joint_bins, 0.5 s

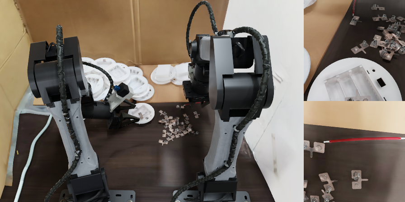R joints 2 98 64 -52 -1 -6, 307 -136 53, 5 2 -100, 13 -99 -1, 33. L joints 15 109 42 -20 65 87, 295 69 27, 25 -87 -42, -96 -27 -1, 55. Camera -255 -8 719, 66 2 -75, 1 -100 -1

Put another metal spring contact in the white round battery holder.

128 138 122 143 128 122 92 128 128 128 128 128 128 149
